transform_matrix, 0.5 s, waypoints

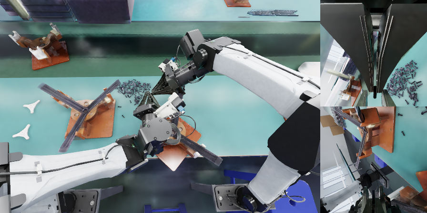R 334 1 202, -21 85 -48, -8 -51 -86, 5. L 323 22 191, 99 7 -9, -4 -50 -87, 19. Camera 69 -1 586, 47 -3 -88, -3 -100 2
right matrix: 0.975 -0.075 -0.210 0.334 0.144 -0.507 0.850 0.001 -0.171 -0.858 -0.484 0.202; gripper: 0.005
left matrix: 0.104 -0.040 0.994 0.323 -0.865 -0.498 0.070 0.022 0.492 -0.866 -0.086 0.191; gripper: 0.019

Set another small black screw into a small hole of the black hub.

right matrix: 0.978 -0.061 -0.198 0.336 0.140 -0.512 0.848 -0.006 -0.153 -0.857 -0.492 0.205; gripper: 0.000
left matrix: 0.151 -0.311 0.938 0.306 -0.911 -0.412 0.010 0.040 0.383 -0.857 -0.346 0.204
